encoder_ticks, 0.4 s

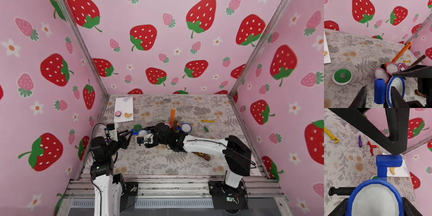R joints 63 103 72 4 -1 -46, 246 172 187, 40 80 -45, 78 -3 63, 69. L joints 17 29 25 -15 47 -12, 241 253 228, 83 -51 -22, -38 -82 43, 35. Camera -118 62 886, 63 0 -78, -1 -100 -1
2767,3223,2866,2099,2036,1526,69,2245,2375,2336,1873,2579,1907,35

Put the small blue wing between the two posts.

2766,3219,2865,2098,2035,1526,28,2312,2355,2363,1771,2654,1967,35
